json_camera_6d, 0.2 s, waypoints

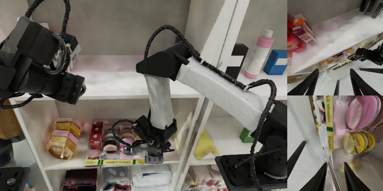R 34 245 835, -6 49 87, -3 -87 49, 40. L -195 -28 536, 15 3 99, 93 34 -15, 73. Camera 769, 5 -80 -60
{"right": {"position": [0.034, 0.245, 0.835], "rotation": [-0.997, -0.001, -0.072, -0.034, -0.870, 0.491], "gripper": 0.040}, "left": {"position": [-0.195, -0.028, 0.536], "rotation": [0.338, -0.941, -0.018, 0.930, 0.337, -0.149], "gripper": 0.073}}

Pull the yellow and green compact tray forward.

{"right": {"position": [0.032, 0.256, 0.844], "rotation": [-0.994, 0.029, -0.103, -0.076, -0.869, 0.489], "gripper": 0.039}, "left": {"position": [-0.195, -0.030, 0.536], "rotation": [0.328, -0.944, -0.030, 0.933, 0.328, -0.147], "gripper": 0.071}}
